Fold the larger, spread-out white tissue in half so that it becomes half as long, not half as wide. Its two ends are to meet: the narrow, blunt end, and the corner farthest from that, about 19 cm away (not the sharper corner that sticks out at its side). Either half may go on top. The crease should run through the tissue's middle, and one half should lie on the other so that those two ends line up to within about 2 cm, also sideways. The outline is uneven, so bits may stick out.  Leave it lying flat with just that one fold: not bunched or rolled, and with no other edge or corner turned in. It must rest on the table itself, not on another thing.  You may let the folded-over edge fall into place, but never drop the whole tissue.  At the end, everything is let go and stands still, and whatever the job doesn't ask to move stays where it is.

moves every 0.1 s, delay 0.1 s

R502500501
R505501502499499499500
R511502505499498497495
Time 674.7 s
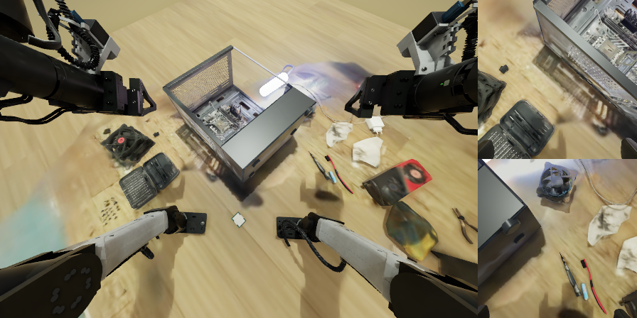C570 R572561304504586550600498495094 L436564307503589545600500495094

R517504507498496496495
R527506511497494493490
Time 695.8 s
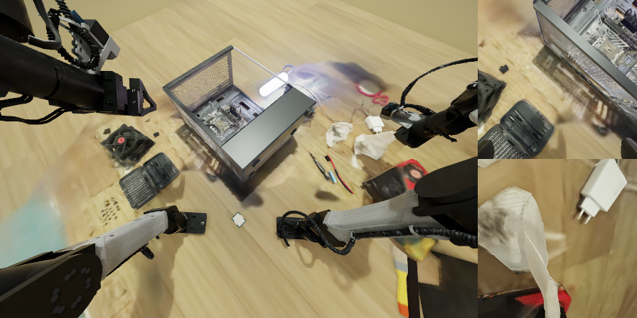C570 R643608312536590525573456553008 L436564307503589545600500495094

R501503500
R500503500
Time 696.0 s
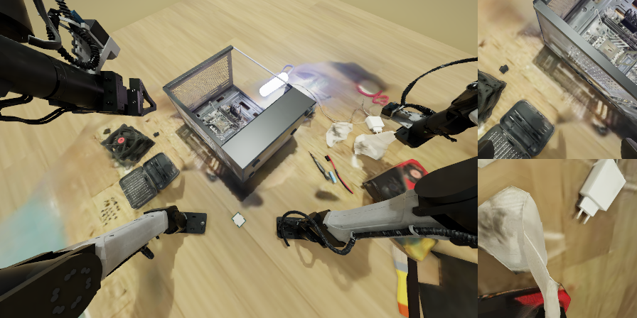C570 R643608312536590525573456553008 L436564307503589545600500495094

R500503500
R500503500
R498505498
R495507496
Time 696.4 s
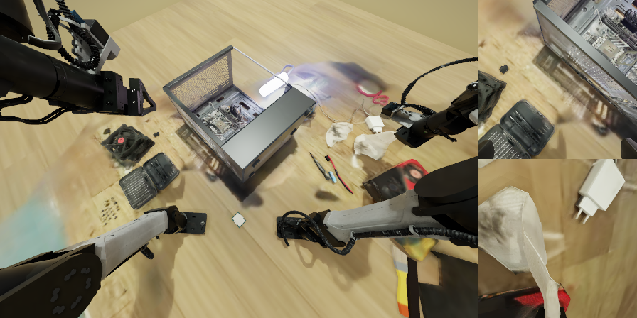C570 R643608312536590525573456552008 L436564307503589545600500495094

R489512492500499499500
R484513489502499497500
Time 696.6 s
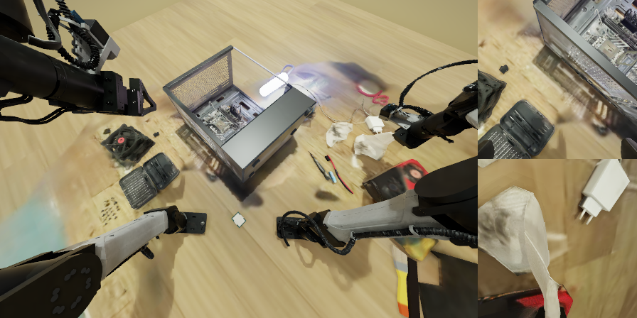C570 R642611311535590524573457553008 L436564307503589545600500495094

R482510489504499494500
R485507492507499491500
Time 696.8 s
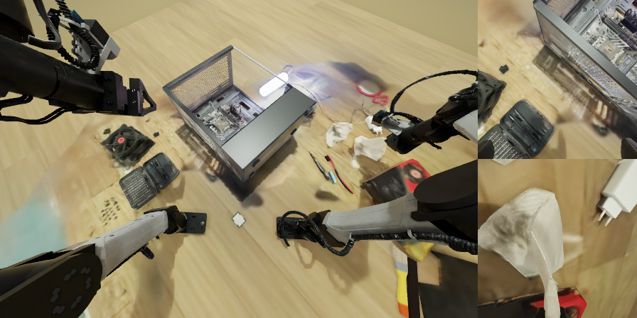C570 R638615308535591524573458554008 L436564307503589545600500495094

R488506494510500487500
R490508494512500485500
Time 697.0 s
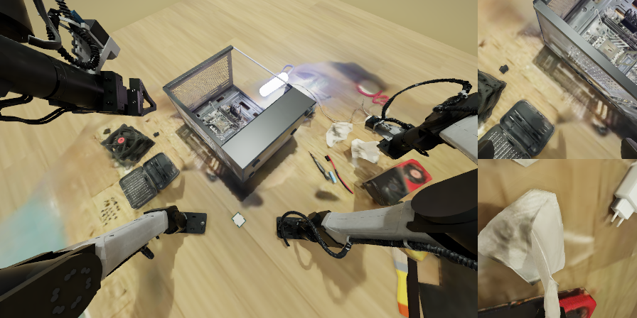C570 R634617305538589526572455553008 L436564307503589545600500495094

R497502500510500487500
R501498503510500487500
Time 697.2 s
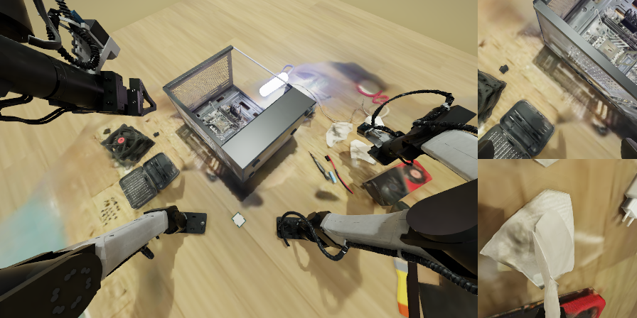C570 R630621302542586529569449552008 L436564307503589545600500495094

R502498504510500487500
R497502499509500488500
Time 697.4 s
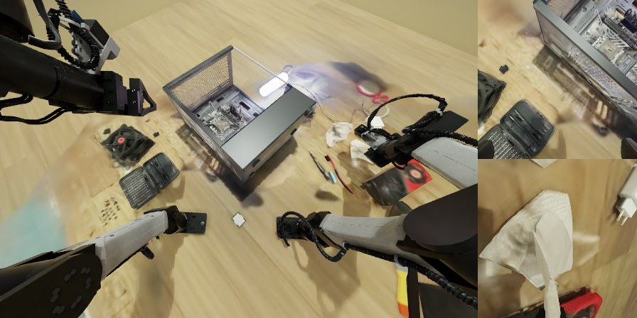C570 R630621302547582532566443549008 L436564307503589545600500495094

R498500500507500491500
R499500501506500492500
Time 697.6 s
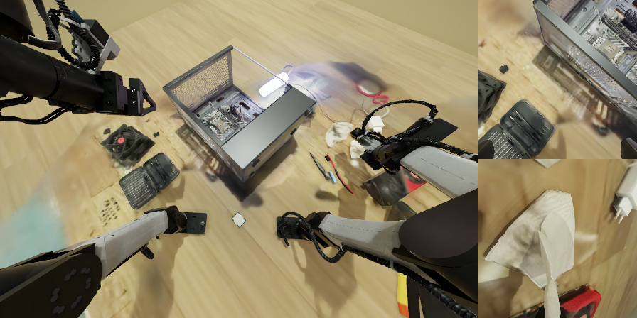C570 R628622301551579535563438547008 L436564307503589545600500495094

R500500502506500493500
R498500500506500493500
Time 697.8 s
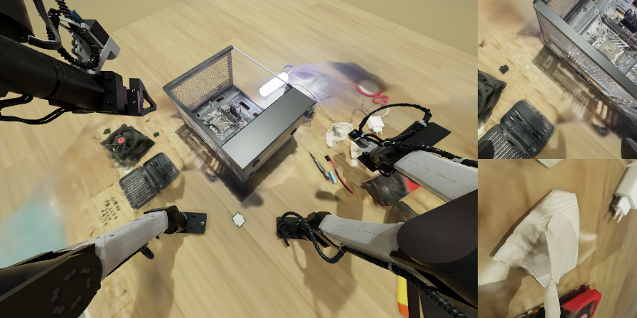C570 R627623301553577537561436546008 L436564307503589545600500495094

R499498501506500493500
R501495502506500493500
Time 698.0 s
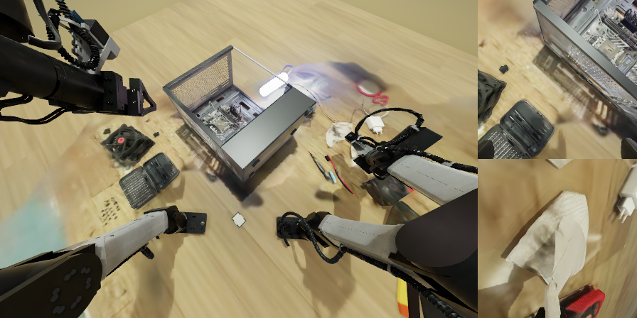C570 R626625300554575538560434546008 L436564307503589545600500495094

R502494503506500493500
R501495503506500493500
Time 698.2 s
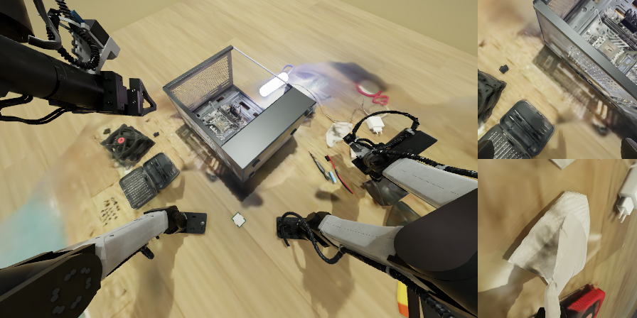C570 R626625299555573539559432544008 L436564307503589545600500495094

R501494503505500494500
R503493504504500495500
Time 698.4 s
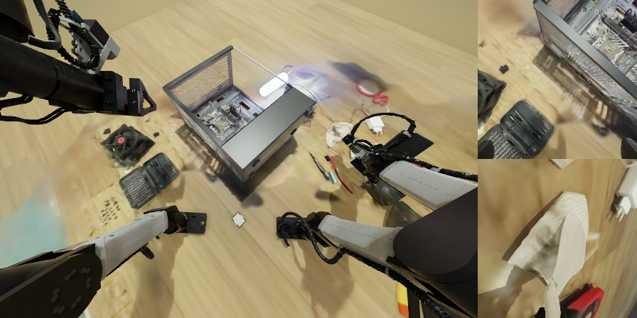C570 R625626299557572540557430543008 L436564307503589545600500495094

R505492504503500496500
R504492504503500497500
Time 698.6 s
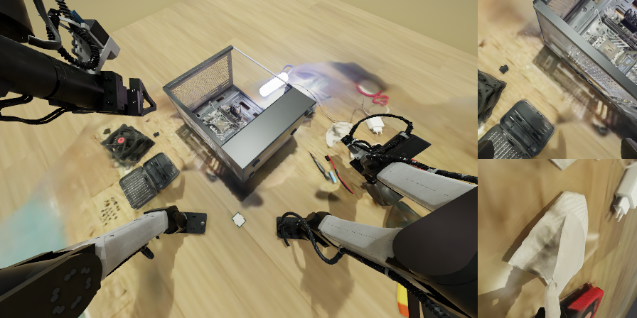C570 R625626299558571541556429543008 L436564307503589545600500495094

R503494503502500498500
R503495502
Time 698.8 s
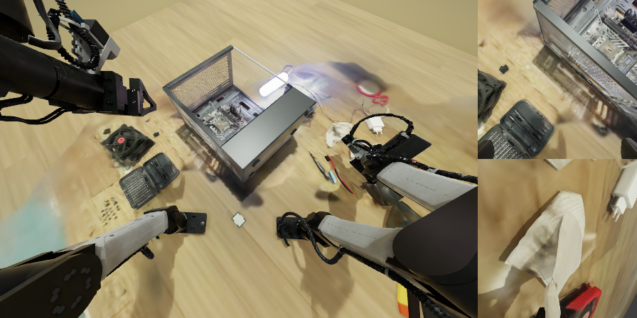C570 R625625299558570541556429542008 L436564307503589545600500495094

R503495502
R503495503
R503495503
R503495502
R503495503
R503495503
R503495503
R503495502
R503495503
R503495502
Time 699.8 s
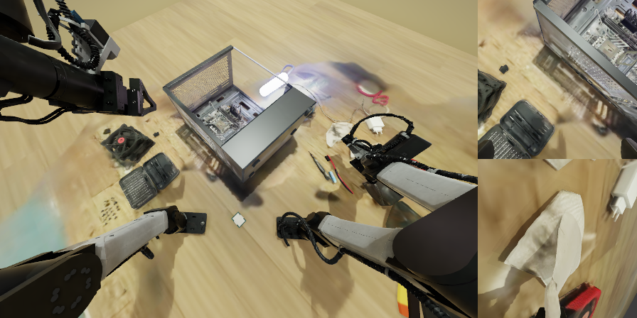C570 R625625299558570541556429542008 L436564307503589545600500495094

R502495502
R502495502
R502495502
R502496502
R502496502
R502496502
R502496502
R502496502
R502496502
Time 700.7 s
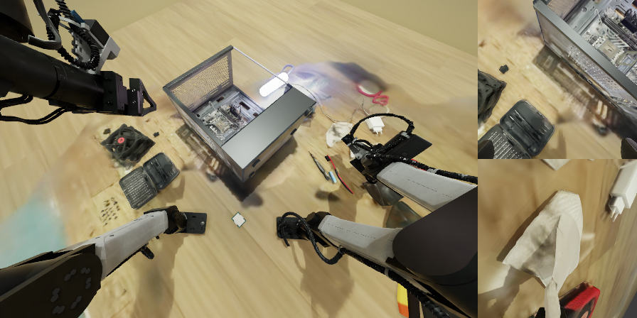C570 R625625300559570542556428542008 L436564307503589545600500495094

R502497501
R501497501
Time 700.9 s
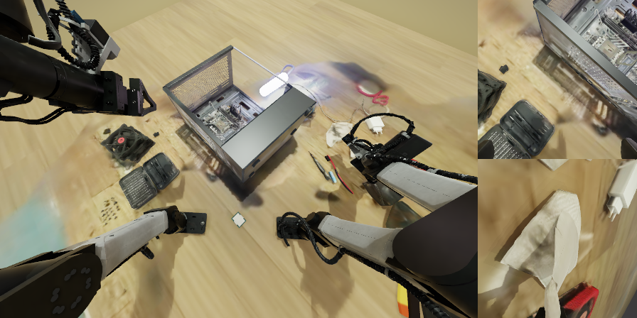C570 R626625300559569542555428542008 L436564307503589545600500495094

R501498501
R501498500
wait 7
